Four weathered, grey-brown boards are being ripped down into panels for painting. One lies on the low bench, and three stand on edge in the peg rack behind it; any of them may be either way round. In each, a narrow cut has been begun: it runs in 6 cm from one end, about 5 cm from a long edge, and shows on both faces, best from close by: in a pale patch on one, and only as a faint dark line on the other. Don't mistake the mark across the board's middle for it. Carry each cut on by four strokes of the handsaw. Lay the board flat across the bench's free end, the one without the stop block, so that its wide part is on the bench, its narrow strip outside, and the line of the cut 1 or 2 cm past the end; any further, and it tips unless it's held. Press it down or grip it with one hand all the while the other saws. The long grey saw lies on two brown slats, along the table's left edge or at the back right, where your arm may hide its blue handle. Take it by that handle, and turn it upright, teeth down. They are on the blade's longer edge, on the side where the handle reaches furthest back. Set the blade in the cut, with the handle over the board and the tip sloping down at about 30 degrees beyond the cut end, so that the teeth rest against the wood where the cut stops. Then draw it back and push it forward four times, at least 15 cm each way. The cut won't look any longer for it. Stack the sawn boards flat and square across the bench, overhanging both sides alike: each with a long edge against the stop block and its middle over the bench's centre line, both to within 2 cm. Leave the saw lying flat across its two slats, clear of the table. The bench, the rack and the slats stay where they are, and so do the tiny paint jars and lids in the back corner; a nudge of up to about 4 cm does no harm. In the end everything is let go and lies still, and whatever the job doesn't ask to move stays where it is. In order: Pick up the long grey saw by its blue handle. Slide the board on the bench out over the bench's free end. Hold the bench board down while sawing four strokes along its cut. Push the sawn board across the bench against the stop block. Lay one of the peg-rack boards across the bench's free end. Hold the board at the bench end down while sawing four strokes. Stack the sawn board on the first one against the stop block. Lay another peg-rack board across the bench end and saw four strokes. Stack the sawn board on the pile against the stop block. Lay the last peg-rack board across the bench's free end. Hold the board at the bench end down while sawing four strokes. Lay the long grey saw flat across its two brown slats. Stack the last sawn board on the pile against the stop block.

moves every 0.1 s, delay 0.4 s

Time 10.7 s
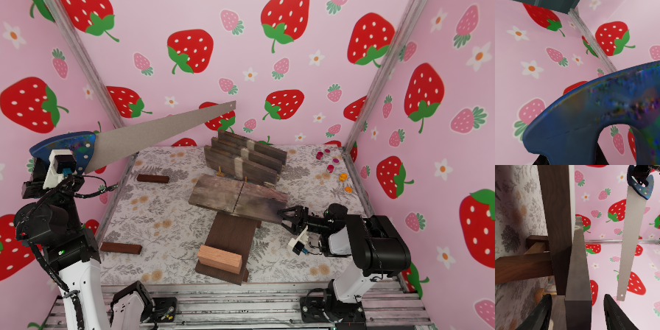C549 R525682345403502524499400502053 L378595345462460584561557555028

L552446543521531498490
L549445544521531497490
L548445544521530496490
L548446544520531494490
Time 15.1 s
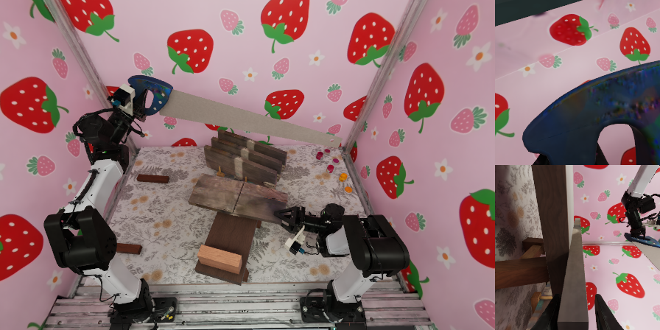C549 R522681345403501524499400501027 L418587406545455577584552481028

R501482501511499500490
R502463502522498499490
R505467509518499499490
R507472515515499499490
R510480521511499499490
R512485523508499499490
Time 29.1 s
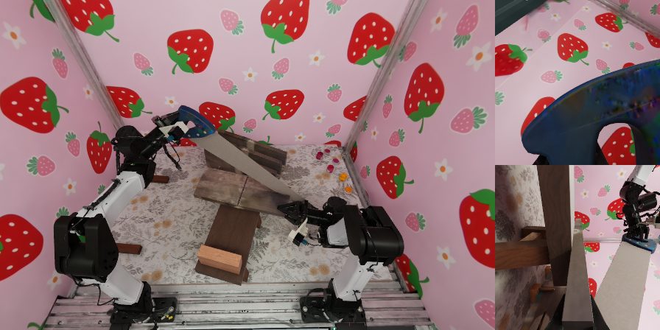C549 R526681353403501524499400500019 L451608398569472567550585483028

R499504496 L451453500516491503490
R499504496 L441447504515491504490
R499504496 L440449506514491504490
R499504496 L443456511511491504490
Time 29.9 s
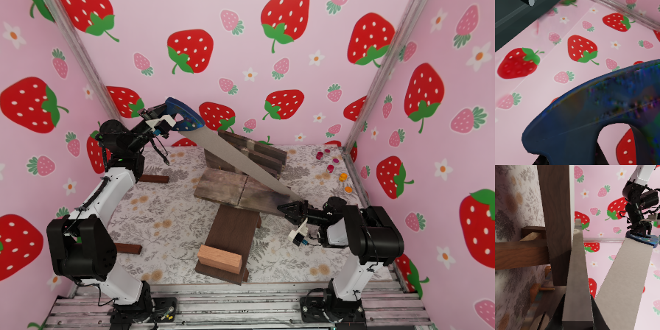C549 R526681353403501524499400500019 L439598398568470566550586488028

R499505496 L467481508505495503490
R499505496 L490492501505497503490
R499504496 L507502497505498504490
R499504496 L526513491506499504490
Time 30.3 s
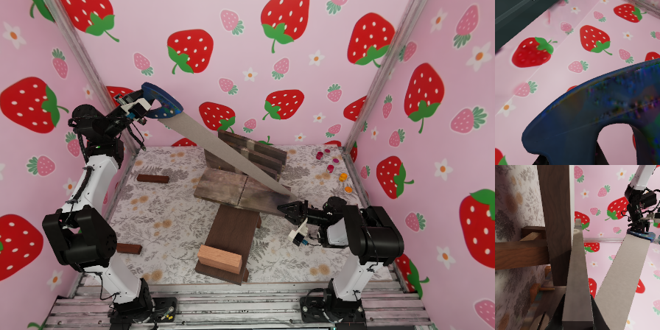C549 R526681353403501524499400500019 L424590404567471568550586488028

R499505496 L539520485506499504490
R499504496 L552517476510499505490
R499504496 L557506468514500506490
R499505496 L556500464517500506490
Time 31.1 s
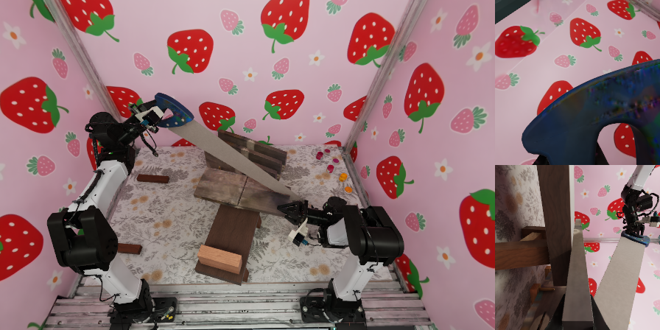C549 R526681352403501524499400500019 L434601404567474570552584481028

R499504497 L521489478517494502490
R499504497 L499477483518492502490
R499504497 L482467488518491502490
R499504497 L465459495517491503490
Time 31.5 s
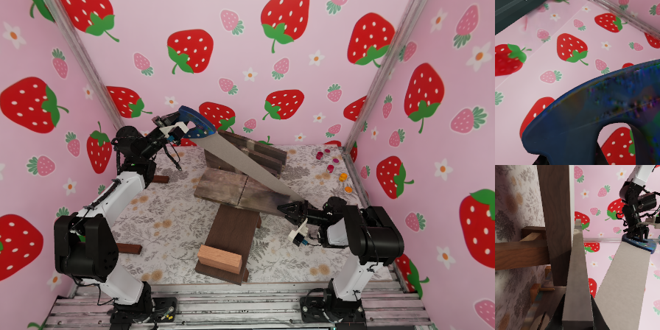C549 R526681352403501524499400500019 L451609398569472566550585483028

R499504497 L450451500516490503490
R499504497 L441446503515491504490
R499504497 L440448507514491504490
R499504497 L442455510511491504490
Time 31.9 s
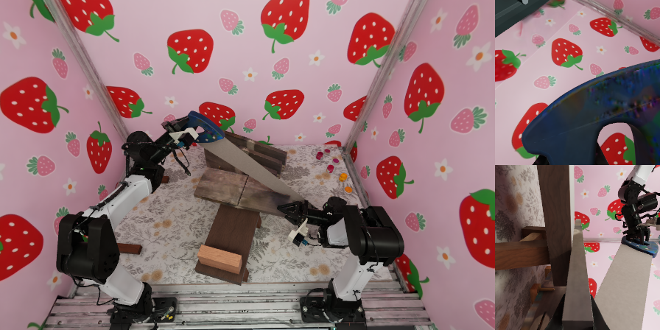C549 R526681352403501524499400500019 L455611396570472566550585483028

R499504497 L444464515508491504490
R499504497 L445469517506492503490
R499504497 L446470516506492503490
R499504497 L459483513502496501490
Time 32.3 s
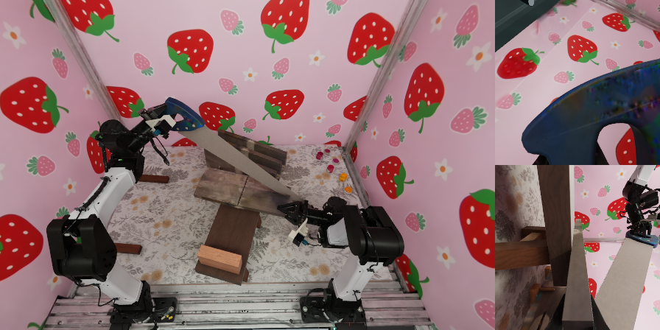C549 R526681352403501524499400500019 L439598398568470566549586488028

R499504497 L471496509497500499490
R499504497 L485501504
R499504497 L494502502
R499504497
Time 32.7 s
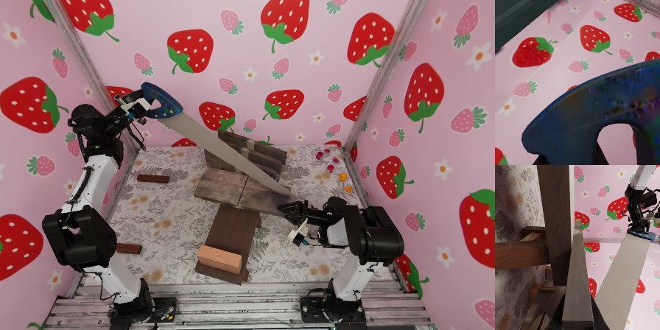C549 R526681352403501524499400500019 L423590404567471569550586488028

R499505497 L501497498
R499505497 L501497498
R499505497 L501497498
R499504497 L501498498
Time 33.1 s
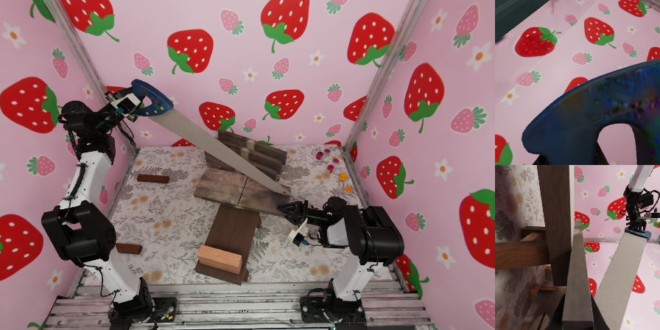C549 R526681352403501524499400500019 L417590406566472570552584485028

R499504497 L501499498
R499504497 L500499498
R499505497 L500499499
R499504497 L500498499
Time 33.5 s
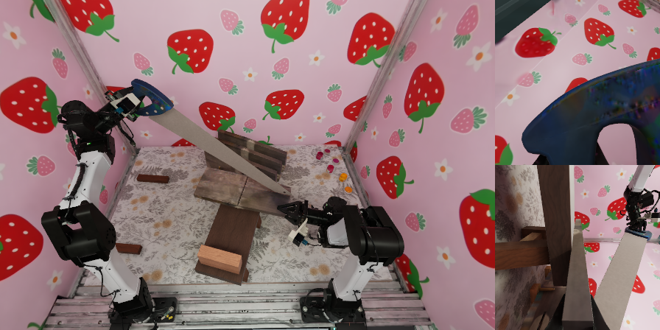C549 R526681352403501524499400500019 L418590406566472570552584485028

R499504497 L500499499
R499504497
R499505497 L509499498503501502490
R499504497 L517500497503502503490
R499505497 L532509491504502504490
R499504497 L545517486504502504490
R499504497 L555523480505502504490
R499504497 L558518474508502504490
R499504497 L556513470510501504490
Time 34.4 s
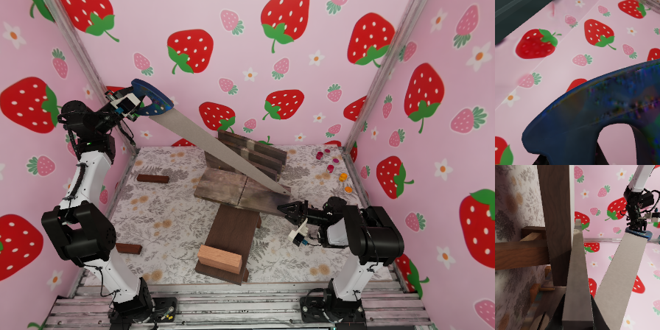C549 R526681352403501524499400500019 L419590406566472569551585485028

R499504497 L554512470510500504490
R499504497 L550511473510499503490
R499504497 L547511475511498502490
R499504497 L535506479511497501490
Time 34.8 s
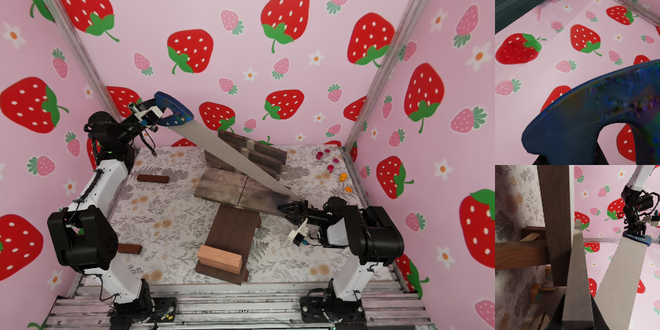C549 R526681352403501524499400500019 L434600403569473567551584482028

R499504497 L523500483511495500490
R499504497 L500486490511493501490
R499504497 L484477495511492501490
R499504497 L466468501509491501490
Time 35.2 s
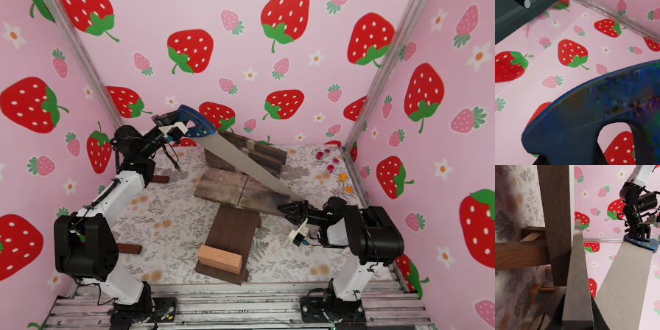C549 R526681352403501523499400500019 L452607396572471564549586484028

R499504497 L451461507508491502490
R499504497 L442456511507491502490
R499504497 L440458514506491502490
R499505497 L441464518504491502490
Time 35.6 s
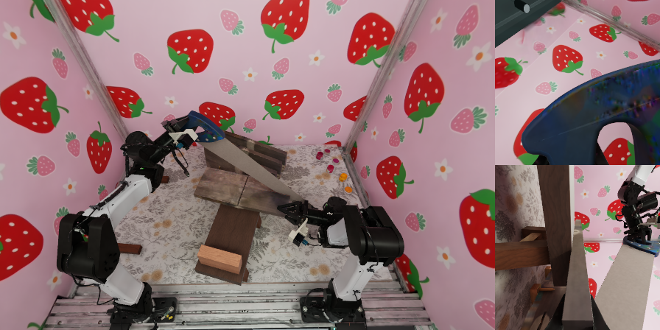C549 R526681352403501523499400500019 L456609395572470562549586485028

R499504497 L442472522502492501490
R499505497 L444477524500492501490
R499505497 L445478523500493500490
R499504497 L456482518500494501490
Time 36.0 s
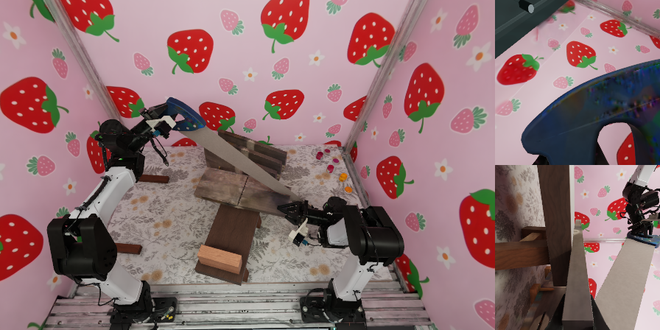C549 R526681352403501523499400500019 L441597397571469563548587488028

R499504497 L466486514500495501490
R499505497 L488498506500496501490
R499504497 L506507501500498502490
R499504497 L525518495501499502490
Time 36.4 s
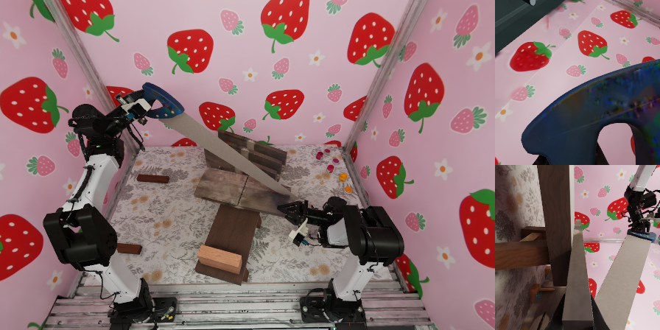C549 R526681352403501523499400500019 L425590403570471565549586486028

R499504497 L538524489502499502490
R499504497 L551521480506499503490
R499505497 L556512472510500504490
R499505497 L554507469512499504490
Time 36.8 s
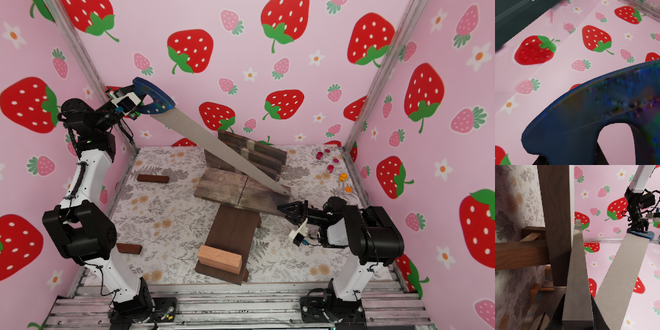C549 R526681352403501523499400500019 L420589406569472567550585484028

R499504497 L551508470512499504490
R499504497 L548509473512498502490
R499504497 L545510476511497502490
R499504497 L533505481511495501490
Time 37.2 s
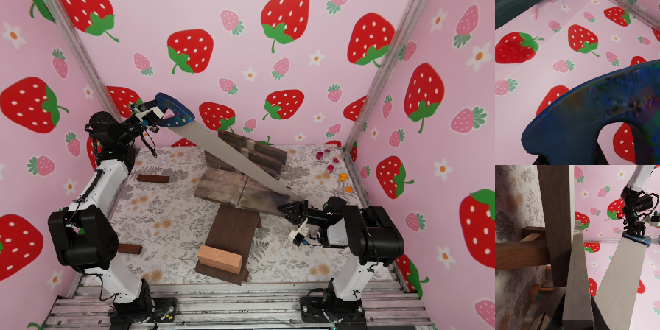C549 R526681352403501523499400500019 L435601403570474567550584480028

R499504497 L521497484512493500490
R499504497 L498484491512491500490
R499504497 L482475496512490500490
R499504497 L464466503510490500490
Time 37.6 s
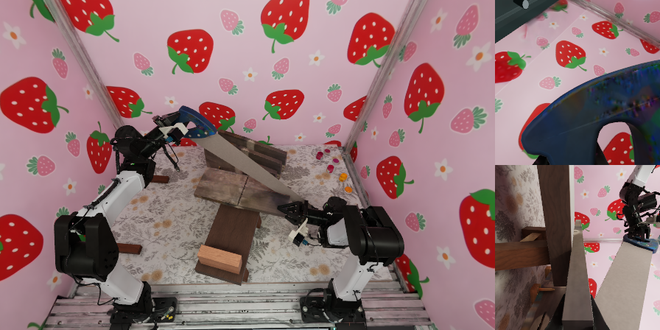C549 R526681352403501523499400500019 L452607396573472563548586482028

R499504497 L449459508509489501490
R499504497 L439454512509489502490
R499504497 L438456515507490502490
R499505497 L440463519505491501490
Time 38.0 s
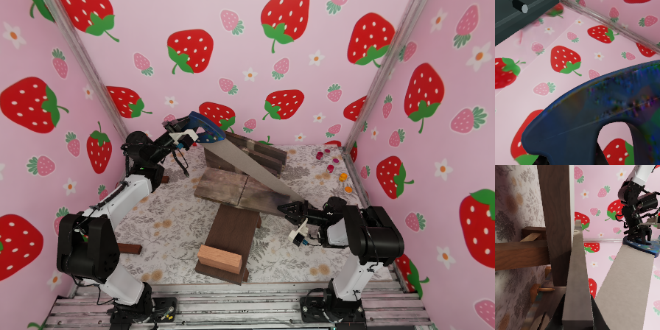C549 R526681352403501523499400500019 L457610394573471562548586483028

R499505497 L442471523502491501490
R499504497 L443476524501491500490
R499504497 L444476523500492501490
R499504497 L455482518499494500490
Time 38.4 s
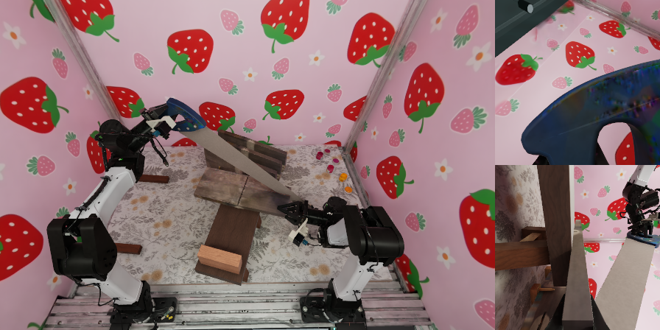C549 R526681352403501523499400500019 L441598397572470563548587487028

R499505497 L466489515497496499490
R499504497 L481497510498496499490
R499505497 L490500508499497499490
R499504497 L494502506499497499490
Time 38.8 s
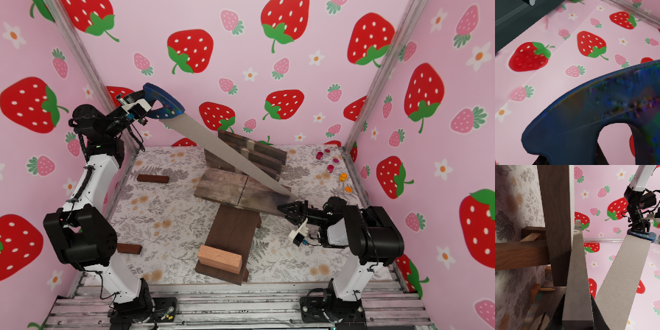C549 R526681352403501523499400500019 L425590403570471565549586485028

R499504497 L495501505500497500490
R499504497 L495501505500497500490
R499504497 L495501505500497500490
R499504497 L495501505500497500490
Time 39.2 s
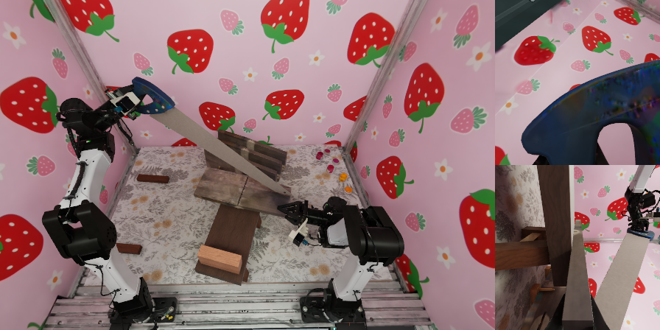C549 R526681352403501523499400500019 L420588405570472566549585484028

R499505497 L495500504500497500490
R499505497 L496499503501497500490
R499504497 L496499502501497500490
R499504497 L497498501
R499504497 L497498501
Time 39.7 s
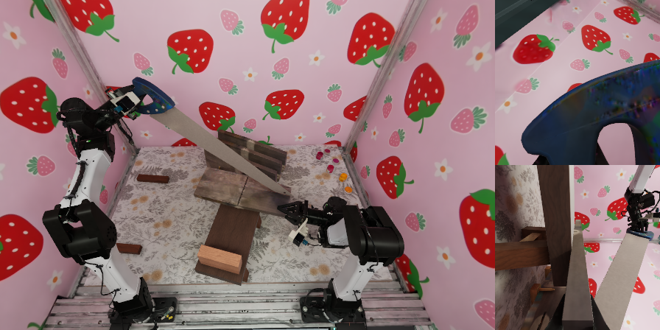C549 R526681352403501523499400500019 L419588406569473566550585483028

R499504497 L498497500
R499504497 L498497500
R499504497 L498497500
R499504497 L499497500
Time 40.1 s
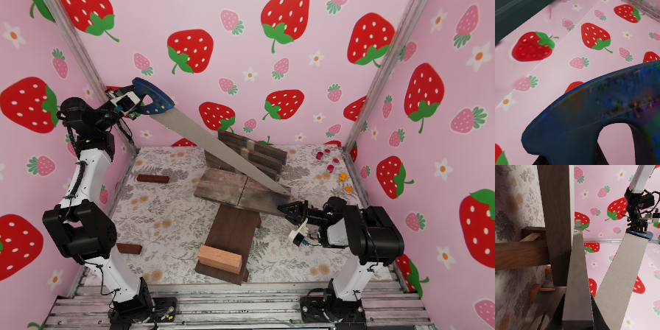C549 R526681352403501523499400500019 L419589406569473567550585482028

R499505497 L499497499
R499505497 L499497499
R499504497 L499497499
R499504497 L499497500501499497490
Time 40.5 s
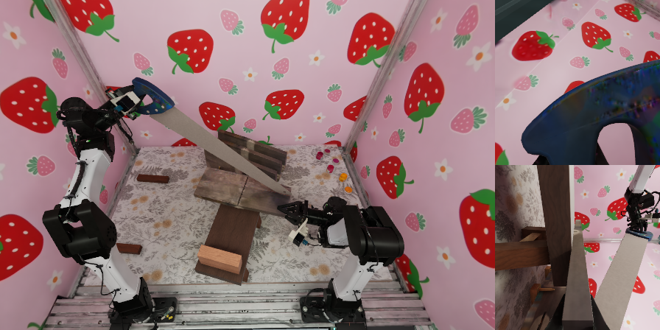C549 R526681352403501523499400500019 L419589406569473568550585483028

R499504497 L500497500499500495490
R499504497 L501497501498500492490
R499505497 L501497501496500490490
R499504497 L501497502494500486490
R499504497 L500496503492500482490
R499504497 L498494503491500477490
R499504497 L498491502490501474490
R499505497 L499490498491500473490
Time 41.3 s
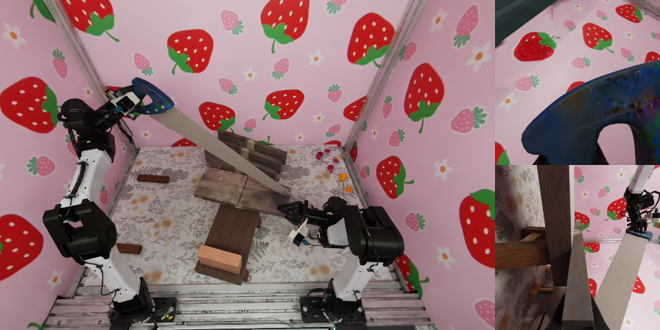C549 R526681352403501523499400500019 L419589406568472567551584484028

R499505497 L503491493492501473490
R499484497509498499490 L508493487493500475490
R499464497520497498490 L511489480495499476490
R497466491517497499490 L511484479497501482490
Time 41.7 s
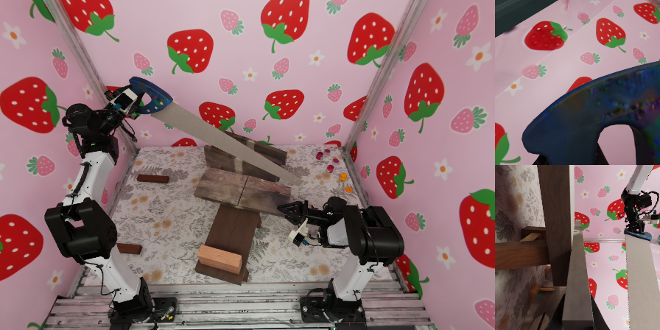C549 R526681352403501523499400500019 L416589409560465572564575483028

R496468488514498499490 L509481481499503487490
R495477488509501499490 L508483486500505492490
R495483489505504500490 L509490489499507493490
R496485497507505500490 L510493490498508495490
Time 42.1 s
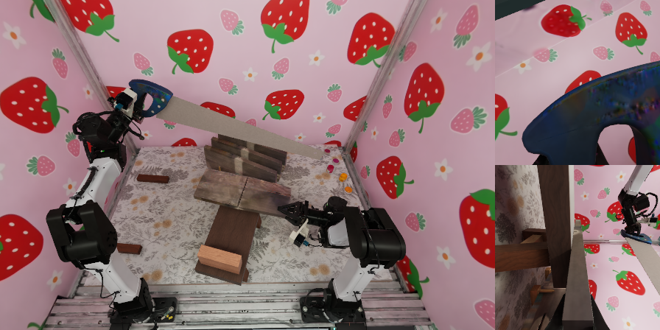C549 R526680351402501521499400499019 L415592409547459578579559484028

R497484505508505500490 L511493490498508495490
R499480513511505499490 L510494490498508496490
R500478516513506499490 L510495491499507497490
R500478516513506499490 L509497494499506498490
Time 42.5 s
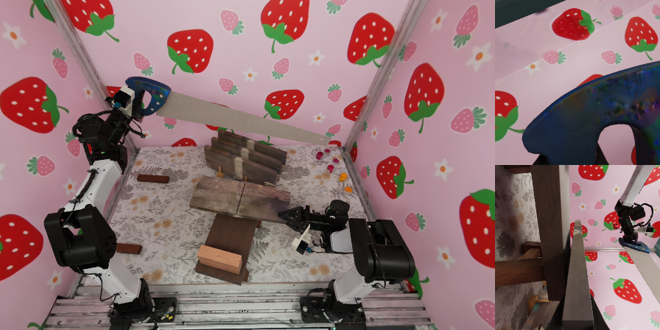C549 R525679343401501517499400501019 L415589408542456579582555487028

R500478516514506499490 L506500497499504499490
R500479515514505499490 L503503501
R500482513512504499490 L500504502
R500487509509503500490 L499503502
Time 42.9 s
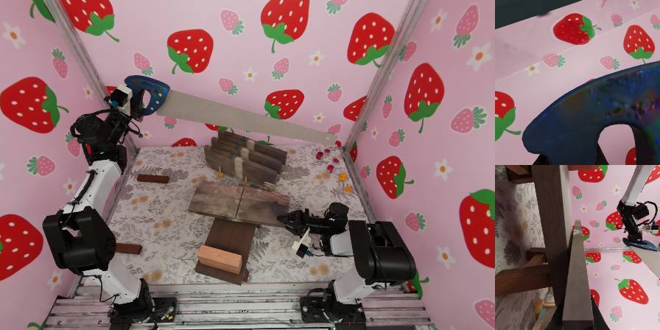C549 R524680341401501516500400505019 L416587405544454578584552483028

R500493505505502500490 L499503502
R500498502 L499502502
L499502502
L499502502
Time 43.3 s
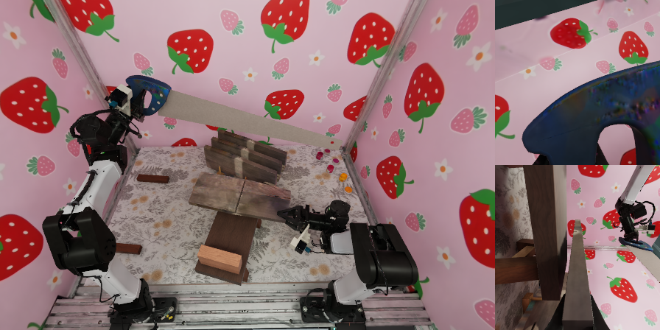C549 R524675344402500520499400495019 L417586405546454576583551480028

R500502501 L499502502
R500502501 L499501502
R500502500 L499502502
R500502500 L499501502
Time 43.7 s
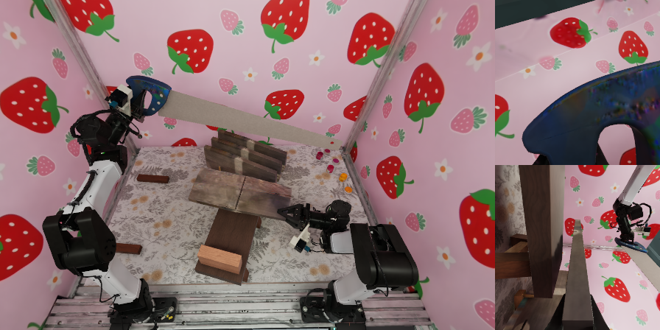C549 R524674345402499521499400491019 L417587405546455576584551480028

R500502500 L499501502
R500502500 L499502502
R500502500 L499501502
R500502500 L499501502
L499501501
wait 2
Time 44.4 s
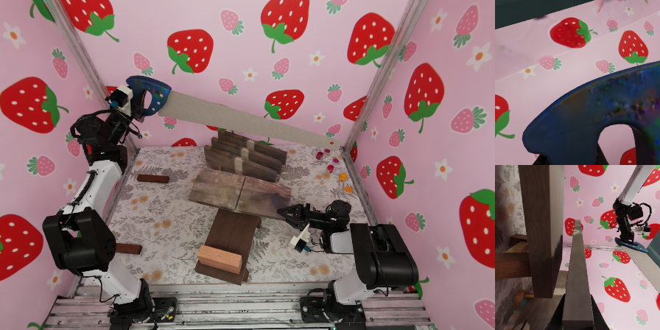C549 R524674345402499521499400491019 L417587405546455576583552481028

hold
R500507500497500500490
R500512500496500500490
R500517500494500500490
R500518500495501500490
R500517498496501500490
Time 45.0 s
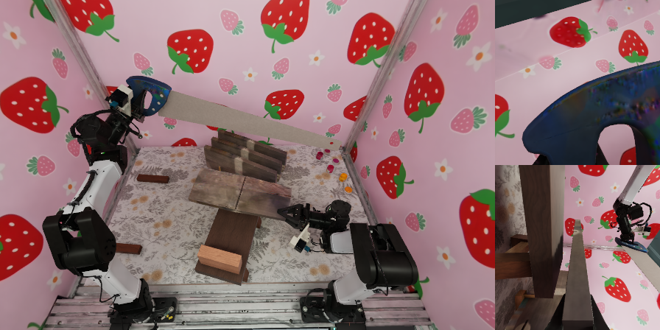C549 R524674345402499521499400492019 L417587405546455577583552480028

R500517496496500500490
R500511494
R499507493
R499506493
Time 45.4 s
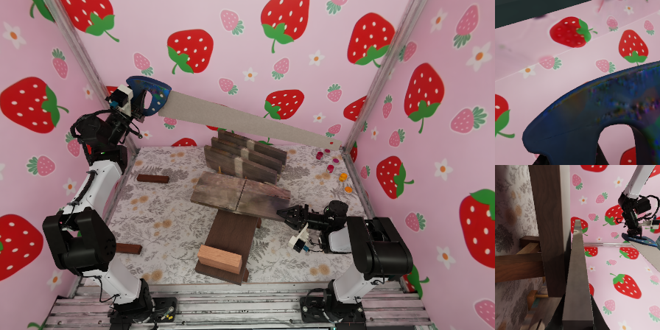C549 R524679346402501522499400500019 L417587405546455577583552481028

R499506493
R499506493497499500540
R499506493497499500540
R500507493496499501540
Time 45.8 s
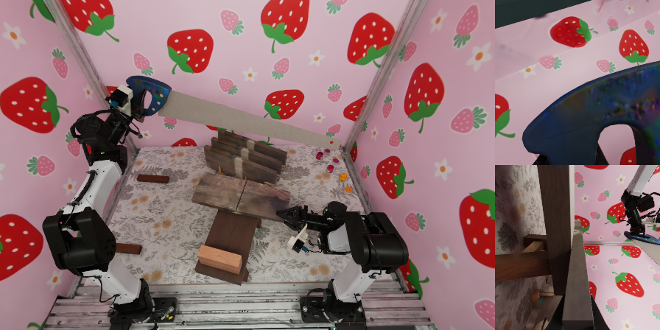C549 R524681347403501523499400500019 L417587405546455577583552481028

R500510493491499501512
R500511494490499501507
R500508497491499501500
R500507499492500501500
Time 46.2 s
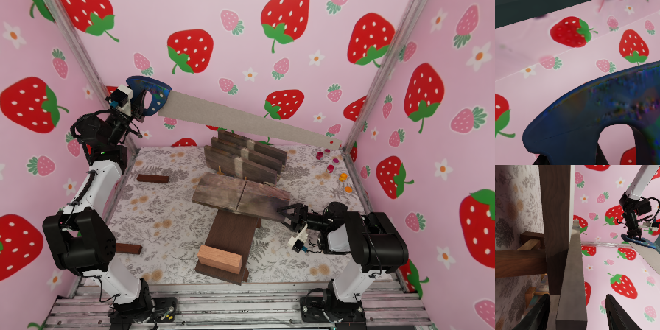C549 R524680347403500523498400493059 L417587405546455577583552481028

R500506500493500501500
R500504500495500500500
R504502512
R507500523500501500500
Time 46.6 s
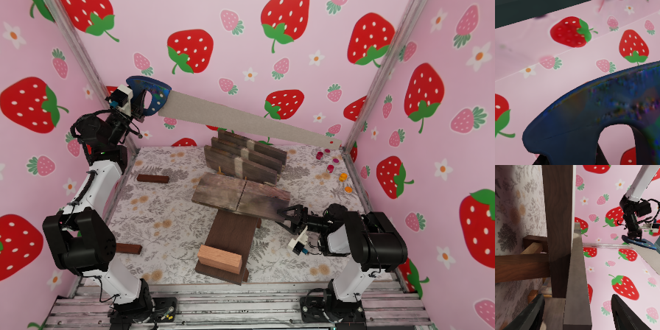C549 R524681345402500522499400496068 L417587405546455577583552481028

R510496534503501500500
R512497538503502500500
R512496537503502500496
R512497536
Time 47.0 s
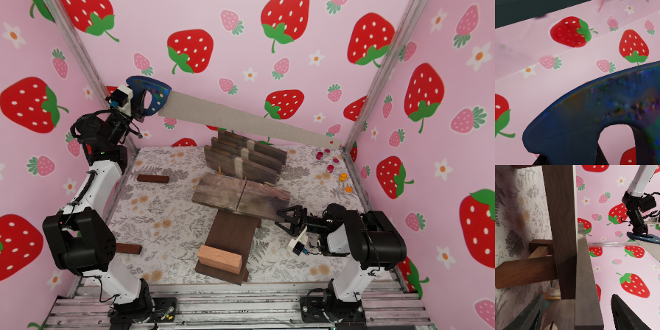C549 R524683346402501521499400504068 L417587405546455577583552481028

R512498536
R513498537501502499500
R509498525
R506499513
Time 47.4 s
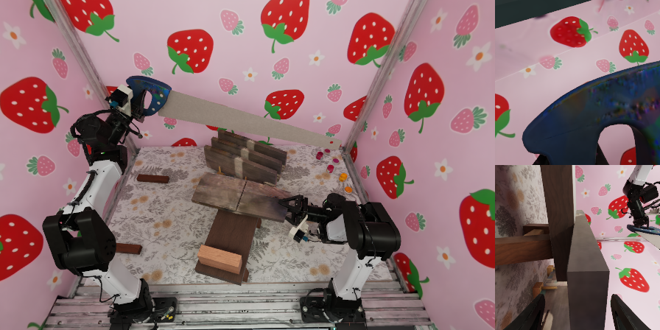C549 R527683357403501522500400503066 L417587405546455577583552481028

R503501505
R503500504
R503498504503500500460
R503498504504500500460
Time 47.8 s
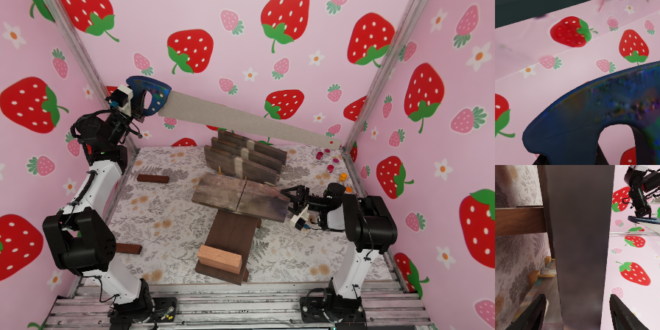C549 R529682366403501524500400503065 L417587405546455577583552481028

R503497504504500500460
R502501503501501500475
R502503502499502500482
R502503502499502500482
